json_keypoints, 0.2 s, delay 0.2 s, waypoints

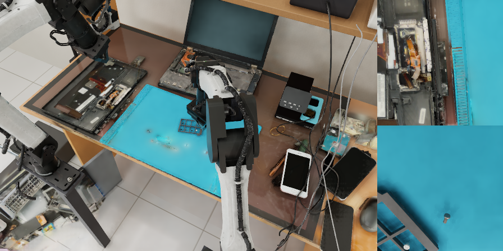R 354 -31 47, 3 3 -100, -24 -97 -4, 3. L 288 278 244, 36 0 -93, -3 -100 -2, 17. Camera -178 -288 809, 53 31 -79, 51 -86 0
{"right": {"points": [350.7, -34.2, 167.0, 356.9, -19.6, 47.5, 351.4, -41.6, 46.7]}, "left": {"points": [245.0, 277.9, 356.1, 287.4, 259.6, 243.8, 288.7, 296.6, 244.4]}}

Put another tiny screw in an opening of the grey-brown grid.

{"right": {"points": [356.0, 27.9, 164.8, 361.8, 45.3, 45.8, 365.7, 25.7, 44.8]}, "left": {"points": [244.5, 277.7, 355.7, 287.1, 258.7, 243.6, 288.5, 295.8, 243.9]}}
